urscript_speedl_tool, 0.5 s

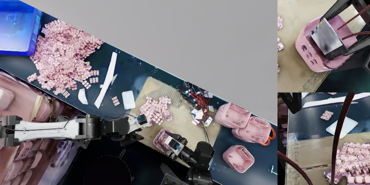R 110 880 -21, -73 40 56, 61 0 79, 53. L 6 842 -3, 73 67 -13, 20 -40 -89, 36. Camera 1014, 0 98 21, 100 0 0

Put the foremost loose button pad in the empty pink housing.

speedl(in_tool([-0.023, 0.002, 0.009, 0.00, 0.00, 0.00]), a=5) # right
rq_move(120) # right
speedl(in_tool([0.000, 0.000, 0.000, 0.00, 0.00, 0.00]), a=5) # left
rq_move(161) # left
